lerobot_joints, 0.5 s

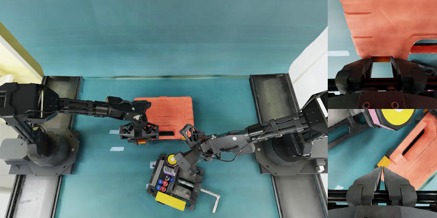R joints 6 3 34 -30 41 -19, 25 -95 77, 30 30 -90, 63 65 43, 0. L joints 13 15 22 -14 56 -70, 35 99 35, -21 0 -98, 0 -100 0, 33. Camera -202 -7 873, 42 1 -91, 0 -100 -2
{"right_j1.pos": 6.4, "right_j2.pos": 2.6, "right_j3.pos": 34.4, "right_j4.pos": -29.7, "right_j5.pos": 40.6, "right_j6.pos": -18.8, "right_grip.pos": 0, "left_j1.pos": 12.5, "left_j2.pos": 15.2, "left_j3.pos": 21.5, "left_j4.pos": -14.2, "left_j5.pos": 56.4, "left_j6.pos": -70.3, "left_grip.pos": 43}

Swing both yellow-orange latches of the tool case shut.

{"right_j1.pos": 6.4, "right_j2.pos": 2.6, "right_j3.pos": 34.4, "right_j4.pos": -29.7, "right_j5.pos": 40.6, "right_j6.pos": -18.9, "right_grip.pos": 0, "left_j1.pos": 12.4, "left_j2.pos": 15.1, "left_j3.pos": 21.4, "left_j4.pos": -14.3, "left_j5.pos": 56.5, "left_j6.pos": -70.5, "left_grip.pos": 62}
